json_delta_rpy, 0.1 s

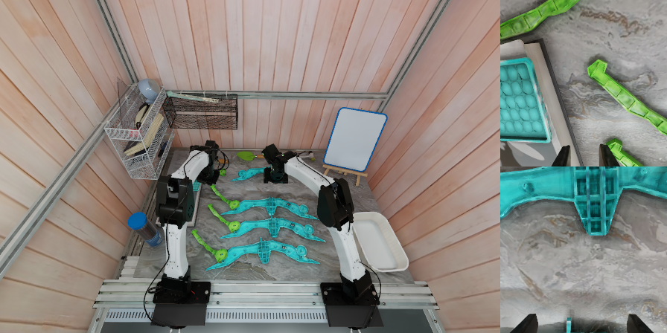R 466 -56 88, 34 1 -94, 0 -100 -1, 64. L 440 267 92, 13 15 -98, -21 -96 -18, 21. Camera -128 67 886, 65 -1 -76, 0 -100 1

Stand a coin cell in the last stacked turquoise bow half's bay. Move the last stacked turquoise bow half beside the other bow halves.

{"right": {"position": {"x": 12.8, "y": -2.9, "z": -0.4}, "rotation": {"roll": -0.1, "pitch": -0.5, "yaw": 0.3}, "grip": 0.69}, "left": {"position": {"x": 2.0, "y": 3.8, "z": 0.3}, "rotation": {"roll": 0.2, "pitch": 0.3, "yaw": -2.6}, "grip": 0.22}}
